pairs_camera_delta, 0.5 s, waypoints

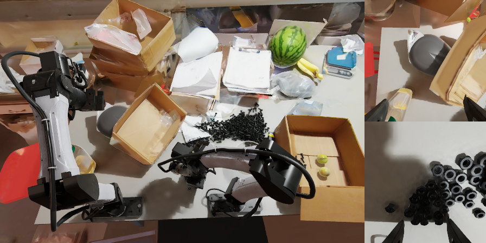R 63 242 858, 3 56 83, 26 -81 53, 52. L -318 -57 709, -2 9 100, 100 -5 3, 92. Camera 865, -2 -55 -83

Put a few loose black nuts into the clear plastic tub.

R: position x=+0 y=+1 z=+0 rotation rx=-0.2 ry=+0.5 rz=+0.1 grip=-16 | L: position x=+0 y=+0 z=+0 rotation rx=+0.0 ry=+0.0 rz=+0.0
